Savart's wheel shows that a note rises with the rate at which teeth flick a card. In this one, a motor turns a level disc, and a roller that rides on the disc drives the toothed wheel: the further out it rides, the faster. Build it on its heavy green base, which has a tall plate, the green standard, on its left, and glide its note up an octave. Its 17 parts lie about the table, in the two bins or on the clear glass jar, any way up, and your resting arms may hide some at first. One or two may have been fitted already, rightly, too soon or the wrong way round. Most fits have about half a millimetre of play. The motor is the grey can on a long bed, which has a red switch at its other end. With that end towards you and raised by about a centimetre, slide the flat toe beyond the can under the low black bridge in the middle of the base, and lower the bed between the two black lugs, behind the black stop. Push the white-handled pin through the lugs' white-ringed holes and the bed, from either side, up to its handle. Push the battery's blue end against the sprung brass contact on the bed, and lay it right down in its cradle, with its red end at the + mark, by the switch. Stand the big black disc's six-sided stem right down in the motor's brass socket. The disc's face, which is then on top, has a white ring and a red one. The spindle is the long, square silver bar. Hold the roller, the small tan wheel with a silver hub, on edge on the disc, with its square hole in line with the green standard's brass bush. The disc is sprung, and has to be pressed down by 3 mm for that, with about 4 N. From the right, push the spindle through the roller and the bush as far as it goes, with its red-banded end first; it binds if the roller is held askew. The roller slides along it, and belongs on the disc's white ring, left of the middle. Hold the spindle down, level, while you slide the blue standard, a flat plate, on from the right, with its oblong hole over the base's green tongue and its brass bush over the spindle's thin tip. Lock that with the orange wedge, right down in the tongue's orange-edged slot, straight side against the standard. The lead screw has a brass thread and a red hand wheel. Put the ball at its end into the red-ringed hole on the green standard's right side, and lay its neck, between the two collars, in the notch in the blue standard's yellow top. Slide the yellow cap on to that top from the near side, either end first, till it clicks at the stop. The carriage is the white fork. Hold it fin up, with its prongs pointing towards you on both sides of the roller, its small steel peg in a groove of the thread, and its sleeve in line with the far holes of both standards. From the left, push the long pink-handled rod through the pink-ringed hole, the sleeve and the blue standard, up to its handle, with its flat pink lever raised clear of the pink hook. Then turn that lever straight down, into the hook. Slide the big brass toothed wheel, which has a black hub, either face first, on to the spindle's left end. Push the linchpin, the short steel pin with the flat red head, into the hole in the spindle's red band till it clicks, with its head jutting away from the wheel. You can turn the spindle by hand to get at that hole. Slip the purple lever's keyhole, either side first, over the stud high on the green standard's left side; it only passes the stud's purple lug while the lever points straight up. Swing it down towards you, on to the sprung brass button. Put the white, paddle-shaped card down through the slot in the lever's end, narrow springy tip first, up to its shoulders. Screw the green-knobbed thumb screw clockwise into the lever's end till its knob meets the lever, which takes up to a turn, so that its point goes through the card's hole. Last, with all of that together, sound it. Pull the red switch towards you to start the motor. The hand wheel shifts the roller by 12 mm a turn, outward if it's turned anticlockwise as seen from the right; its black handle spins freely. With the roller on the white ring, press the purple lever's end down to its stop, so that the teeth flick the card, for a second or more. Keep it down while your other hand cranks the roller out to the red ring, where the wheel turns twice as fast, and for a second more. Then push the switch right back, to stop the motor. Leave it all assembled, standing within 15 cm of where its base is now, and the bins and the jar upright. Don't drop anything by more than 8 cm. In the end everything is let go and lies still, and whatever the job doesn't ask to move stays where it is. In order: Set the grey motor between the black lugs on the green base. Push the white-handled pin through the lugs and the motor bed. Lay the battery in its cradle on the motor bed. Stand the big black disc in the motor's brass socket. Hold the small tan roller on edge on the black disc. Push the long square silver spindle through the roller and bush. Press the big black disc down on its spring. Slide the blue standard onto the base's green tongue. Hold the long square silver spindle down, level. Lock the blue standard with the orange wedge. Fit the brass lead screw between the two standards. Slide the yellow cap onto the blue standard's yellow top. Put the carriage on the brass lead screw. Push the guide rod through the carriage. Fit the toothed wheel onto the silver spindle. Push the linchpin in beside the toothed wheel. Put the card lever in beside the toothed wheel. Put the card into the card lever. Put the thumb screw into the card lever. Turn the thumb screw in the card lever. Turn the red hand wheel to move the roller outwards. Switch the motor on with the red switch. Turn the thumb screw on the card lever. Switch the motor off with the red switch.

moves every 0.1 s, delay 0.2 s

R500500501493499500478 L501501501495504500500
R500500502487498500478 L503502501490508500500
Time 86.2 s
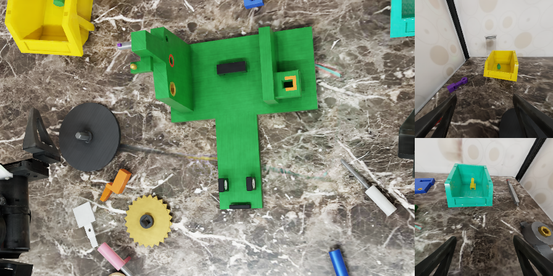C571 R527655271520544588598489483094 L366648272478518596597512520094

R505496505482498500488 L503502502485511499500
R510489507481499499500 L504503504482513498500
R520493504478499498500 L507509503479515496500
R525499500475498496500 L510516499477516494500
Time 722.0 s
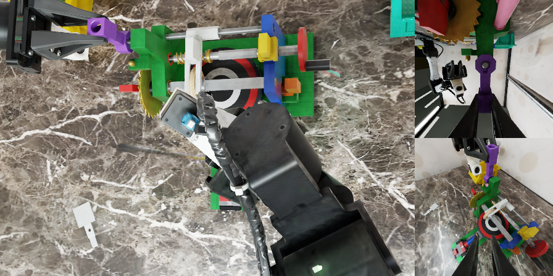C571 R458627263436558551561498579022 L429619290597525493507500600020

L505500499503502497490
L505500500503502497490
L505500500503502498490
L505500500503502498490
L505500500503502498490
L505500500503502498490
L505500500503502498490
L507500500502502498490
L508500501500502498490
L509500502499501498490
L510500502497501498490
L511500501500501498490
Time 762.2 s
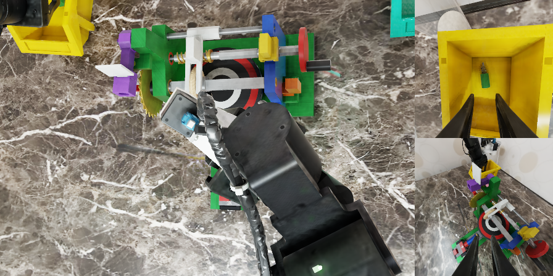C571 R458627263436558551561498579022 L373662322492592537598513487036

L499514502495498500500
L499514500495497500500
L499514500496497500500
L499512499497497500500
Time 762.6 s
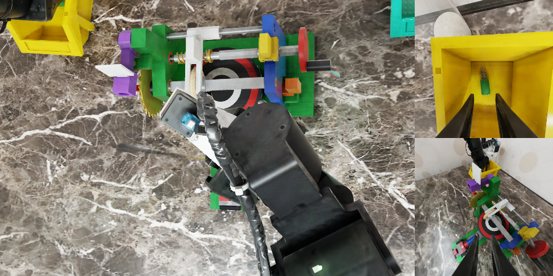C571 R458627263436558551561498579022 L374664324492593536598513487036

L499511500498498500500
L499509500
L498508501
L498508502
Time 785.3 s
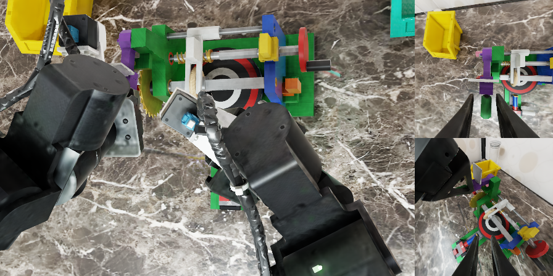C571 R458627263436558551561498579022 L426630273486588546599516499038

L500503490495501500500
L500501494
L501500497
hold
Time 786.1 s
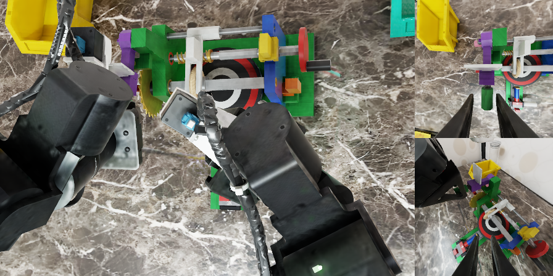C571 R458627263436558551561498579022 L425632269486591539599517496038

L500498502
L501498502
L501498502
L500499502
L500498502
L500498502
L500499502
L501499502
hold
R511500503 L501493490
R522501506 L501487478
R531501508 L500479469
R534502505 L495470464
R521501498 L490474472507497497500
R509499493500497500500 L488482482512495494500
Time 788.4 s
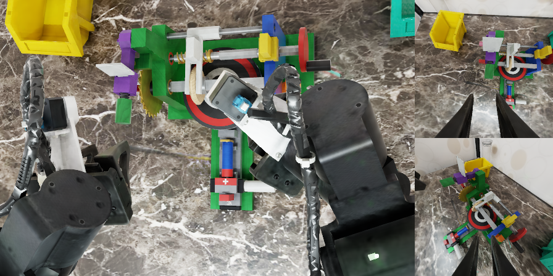C571 R469628266437557552563498578022 L425626258493578562600503508038

L497490505521485484500
L497490505520485483500
L497491504519485482500
L498490503519485481500
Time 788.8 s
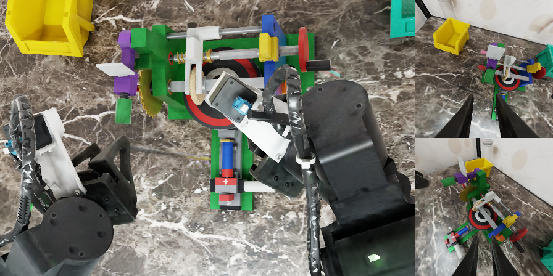C571 R469628266437558552562498578022 L425626259494567574597486520038

L498491502518486480500
L498492501517486479500
L498492501516487478500
L498492501516488477500
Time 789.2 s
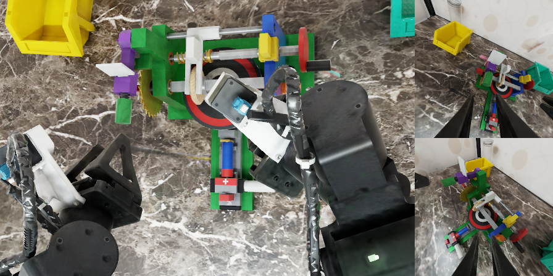C571 R469628266437558552562498578022 L426626259495558581592470527038

L498493500515488477500
L499493499515489477500
L500493499514490476500
L500494498514490476500
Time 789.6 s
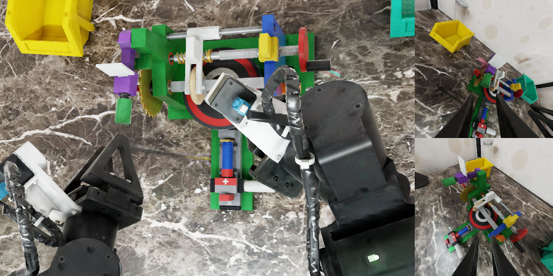C571 R469628266437558552562498578022 L426627259496548588579448532038

L499494499514491475500
L499494499513491474500
L499494499513492474500
L500493498513493474500
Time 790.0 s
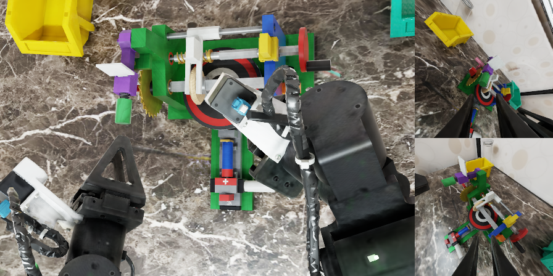C571 R469628266437558552562498578022 L428628258499539592564430531038

L499493498513494474500
L499493499513495474500
L498492500513495473500
L498491500514496473500
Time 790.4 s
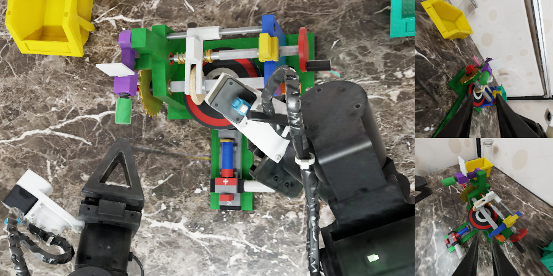C571 R469628266437558552562498578022 L429629258501531595546415527038

L496491502515496474500
L494492503516496476500
L495496506512497482500
L496499507508498488500
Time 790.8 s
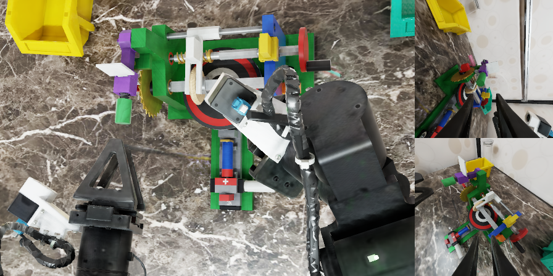C571 R469628266437558552562498578022 L429628259504519598525405518038

L496500507505499492500
L495501505503499495500
L496506504501500497500
L497509504
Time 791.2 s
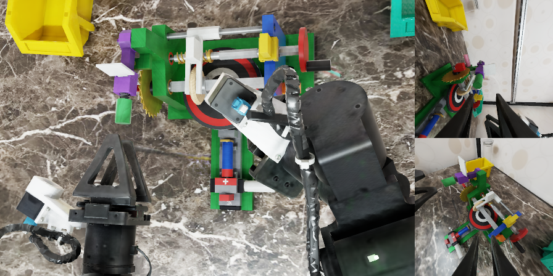C571 R469628266437558552562498578022 L429628261503513599516402512038

L497511505
L497512505
L498509503
L498507501
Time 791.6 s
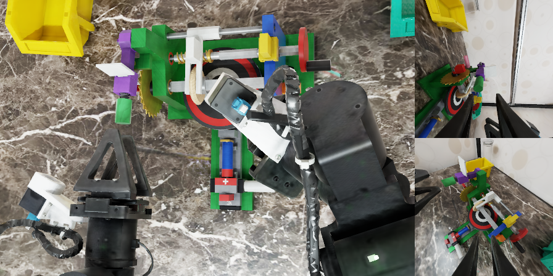C571 R469628266437558552562498578022 L429629262502512599514402512038

L499506500
L498506499
L498507499
L498507499
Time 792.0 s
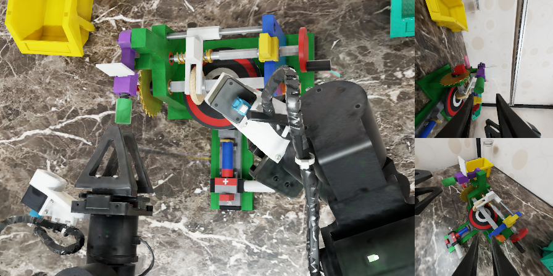C571 R469628266437558552562498578022 L429629263502512599514402512038

L498505500
L500502500
hold
hold
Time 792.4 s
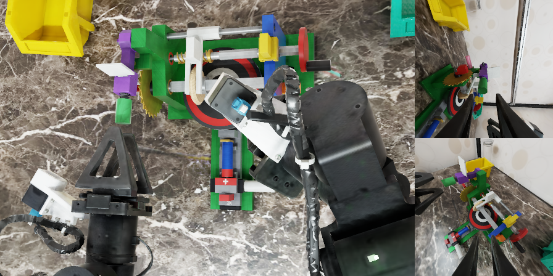C571 R469628266437558552562498578022 L428630263503513599514402512038

hold
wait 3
L499501504500500500496
L499502507
L499502511
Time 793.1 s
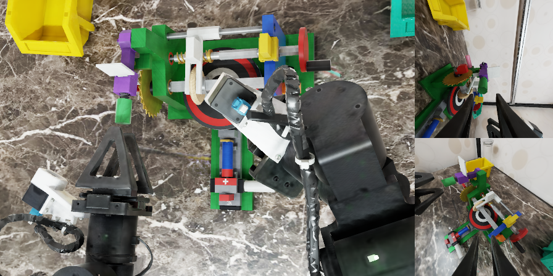C571 R469628266437558552562498578022 L428630263504513599514402512038

L499501512501499501500
L501498509
L503495509
L503492510
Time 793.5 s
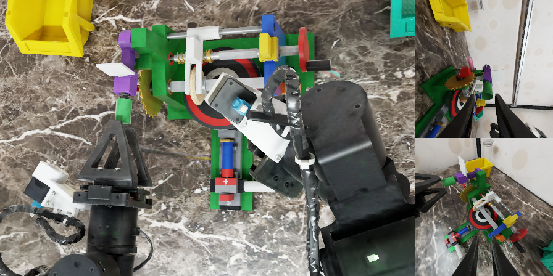C571 R469628266437558552562498578022 L427633265503514599514402513035

L503492511
L503492512
L503492512
L503492511
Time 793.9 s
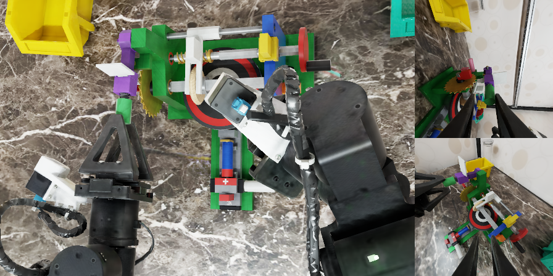C571 R469628266437558552562498578022 L427634268502514599514402513035

L504492508
L504492506
L504492505
L504492504
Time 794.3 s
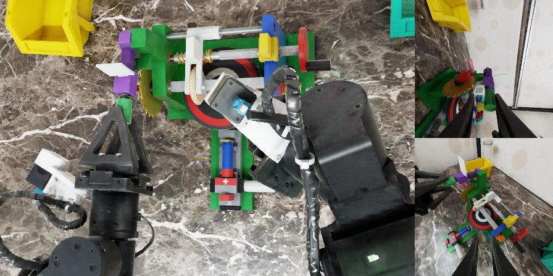C571 R469628266437558552562498578022 L427634269502514599514402513035

L504492504
L503492504
L503493504
L501496502
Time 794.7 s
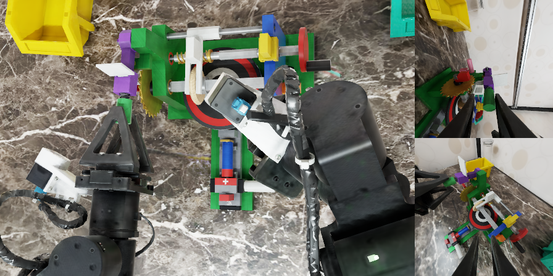C571 R469628266437558552562498578022 L427633270503513599514402513035

hold
hold
hold
hold
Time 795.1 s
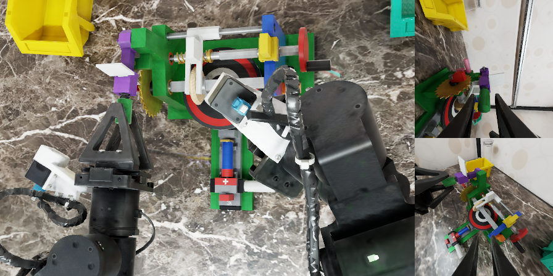C571 R469628266437558552562498578022 L428632270503512599514402512035

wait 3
L500500500500500499495
L500500500500500499495
L500501500500500499490
L500501500500500499490
L500501500500500499490
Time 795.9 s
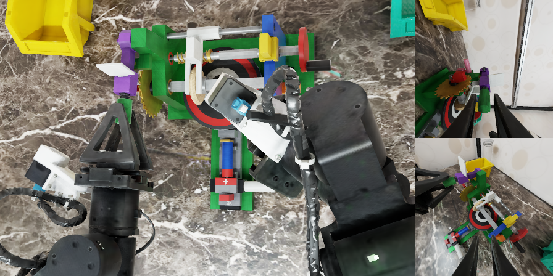C571 R469628266437558552562498578022 L428632270503512599514402512029

L500501500500499499490
L500500500500499499490
L500500500500499500491
L500500500500499500495
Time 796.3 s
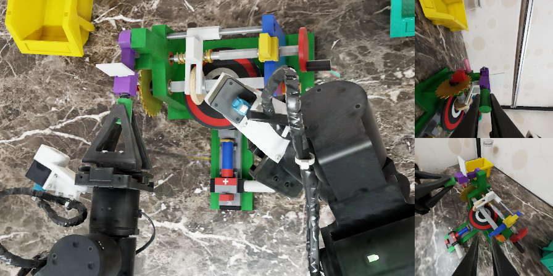C571 R469628266437558552562498578022 L428632270503512599514402512018

L499500500500499500495
L500500500500500500495
L500500500500500500505
hold
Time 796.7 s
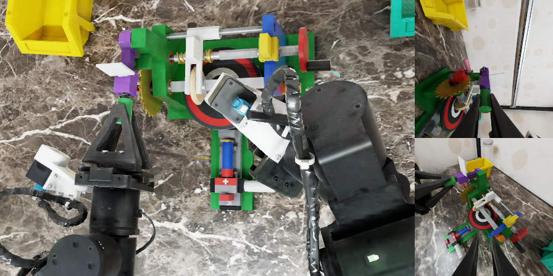C571 R469628266437558552562498578022 L428632270503512599513402511018

hold
L499500502
L499501504
L500501504499501519500
L499501504499503538500
L499501504498505554500
L499501504498506562500
L500501504497507566500
L499501503497507569500
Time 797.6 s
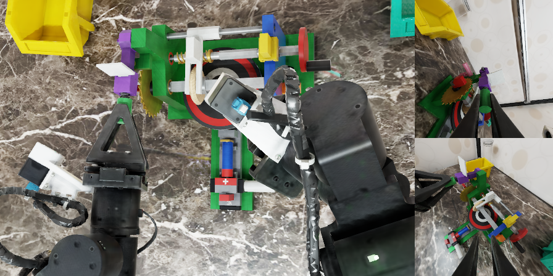C571 R469628266437558552562498578022 L427632271502512599543410510018

L499501503497507570500
L499501503497507571500
L499501503497507571500
L499502502497507571500
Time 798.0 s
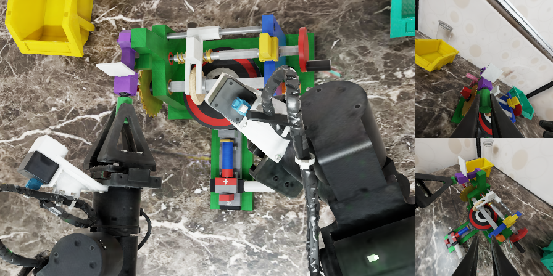C571 R469628266437558552562498578022 L427631271500512599587452505018

L499502502497507571500
L499502502497507570500
L499502502497507570500
L499502502497507570500
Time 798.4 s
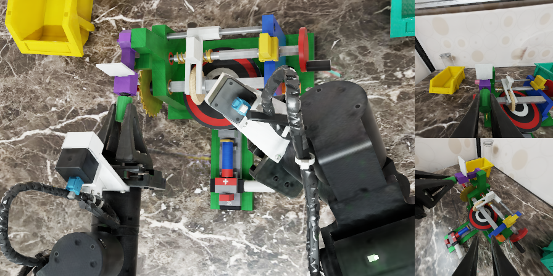C571 R469628266437558552562498578022 L426630271499511599599515499018

L499502501497507570500
L499502501497507570500
L499502501497507570500
L499502501497507570500
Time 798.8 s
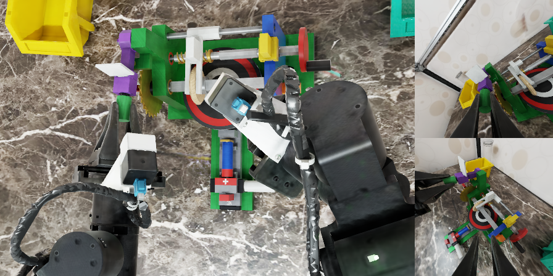C571 R469628266437558552562498578022 L426629272499510600569572494017

L499502501497507570500
L499502501497507570500
L499501501497507569500
L500501500497508569500
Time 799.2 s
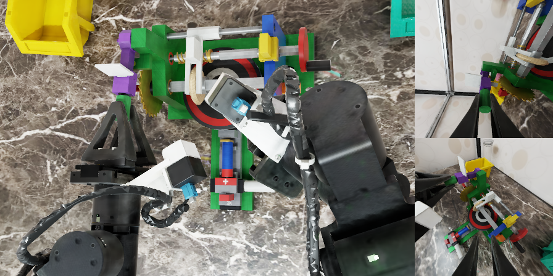C571 R469628266437558552562498578022 L427629272499509600511599491017

L500501500498506550500
L500501500498504532500
L500501500499503517500
L500501500499502509500
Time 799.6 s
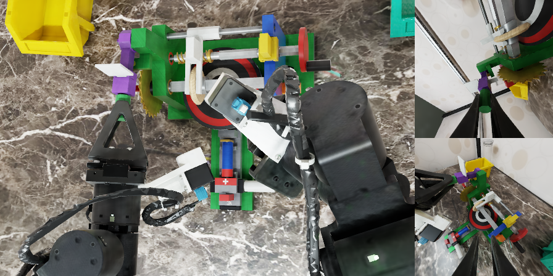C571 R469628266437558552562498578022 L428629272500508600452587493017

L500501500499502505500
L500501500499501503500
hold
hold
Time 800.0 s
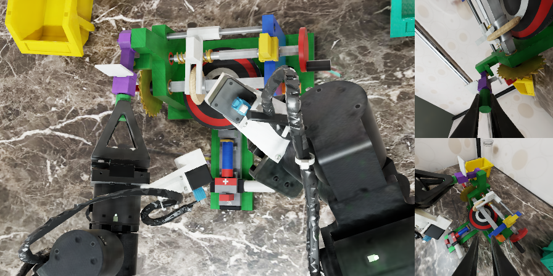C571 R469628266437558552562498578022 L428629272501509600445583493017

hold
hold
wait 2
L499500499500500499514
L499499499500500499513
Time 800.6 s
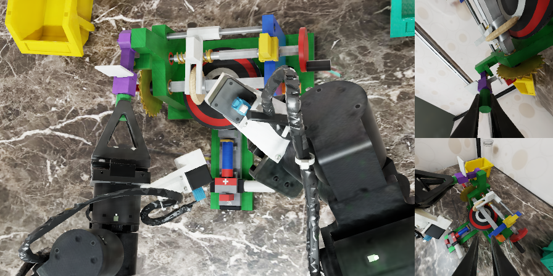C571 R469628266437558552562498578022 L428629272501509600445583493017

L499498499501500499509
L500496499
L500495499502500497500
L500495499502500497500
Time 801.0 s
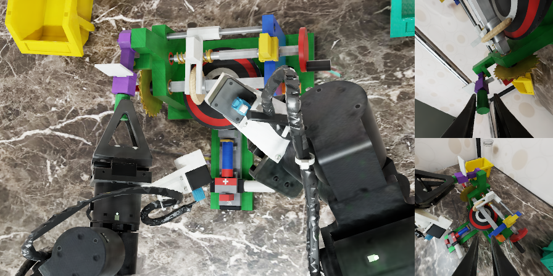C571 R469628266437558552562498578022 L428630272501511599443582492030

L500495500503498475500
L500496500503496453500
L500498499503494435500
L499499499503493426500
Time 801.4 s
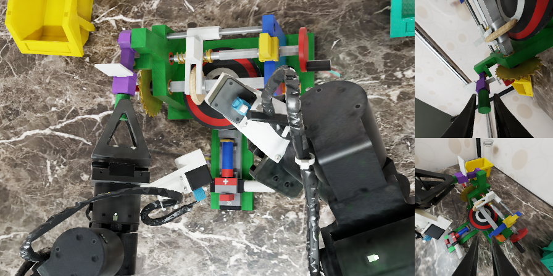C571 R469628266437558552562498578022 L428629272501510600457590492030

L499499499503492422500
L499499499503492419500
L500500500502492418500
L500500499503492418500
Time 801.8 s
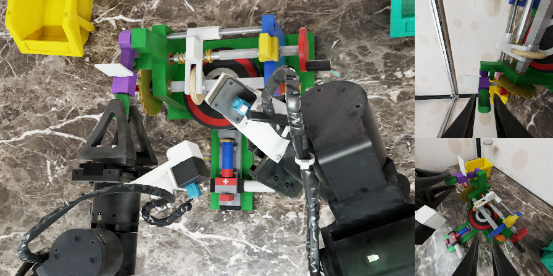C571 R469628266437558552562498578022 L427629272500510600517598490030

L500500499503492418500
L500500500503492418500
L500500499502492418500
L500500499502492418500
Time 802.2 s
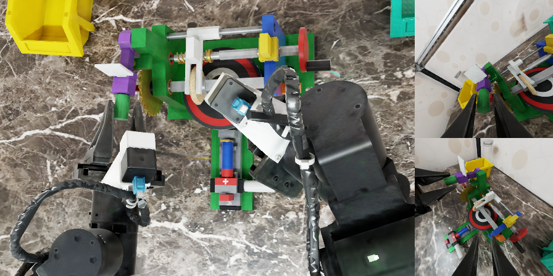C571 R469628266437558552562498578022 L426630272499511599581558494030

L500501499502492418500
L500502500502493418500
L500502500502493419500
L500502500502493419500
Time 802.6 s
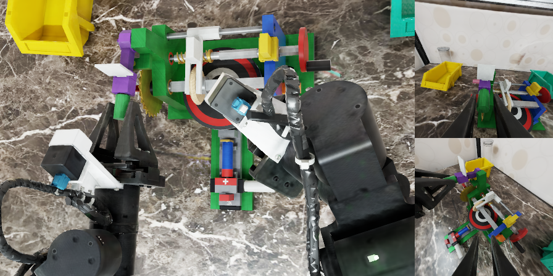C571 R469628266437558552562498578022 L426631272500512599598482502030

L499503499501494442500
L499504499500496465500
L499504499499498483500
L499504499499499493500
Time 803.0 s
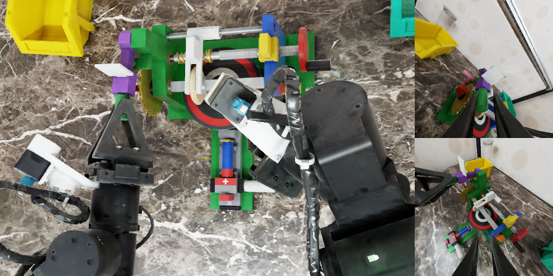C571 R469628266437558552562498578022 L427631272502512599560420508030

L499504499
L499504499
L499504499
L499504499
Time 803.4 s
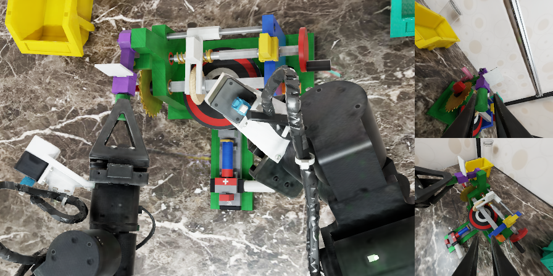C571 R469628266437558552562498578022 L427631272502512599553416509030

L499504499
L499503500
L499503500
hold
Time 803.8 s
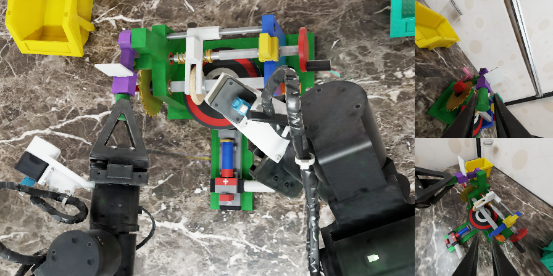C571 R469628266437557552562498578022 L427632272502512599554416509030

hold
hold
hold
hold
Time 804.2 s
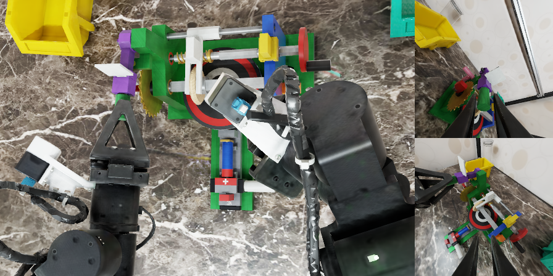C571 R469628266437557552562498578022 L427632272502513599554417509030

hold
hold
L499500500
L497500500
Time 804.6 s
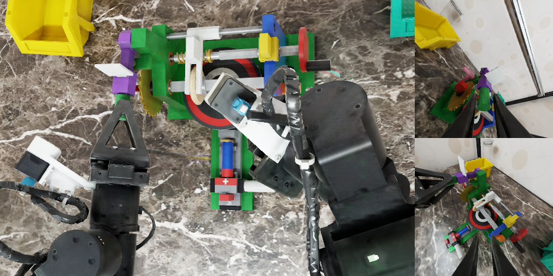C571 R469628266437557552562498578022 L427632271502513599555417510030

L497500500500500500495
L498499500500500499495
L500498500501500499490
L501497500501500499490
L501497500501500499490
L501497500500500499490
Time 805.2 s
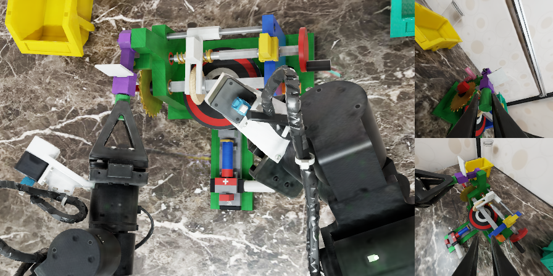C571 R469628266437557552562498578022 L426633272502513599555417510020

L500498500500500499491
L500499500500500500491
L500499500500500500495
L500499500500500500495
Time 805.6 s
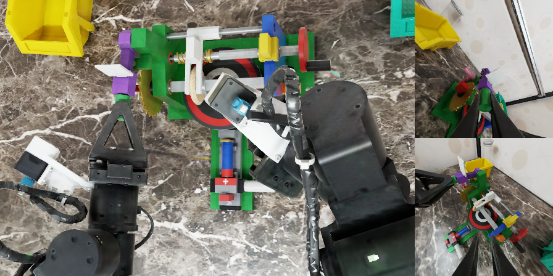C571 R469628266437557552562498578022 L426632272502513599555417509018

L500499500500500500495
L500499500500500500505
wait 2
L500500501
L500500502
L500500502500501518500
L500500502499503537500
L500500502499505552500
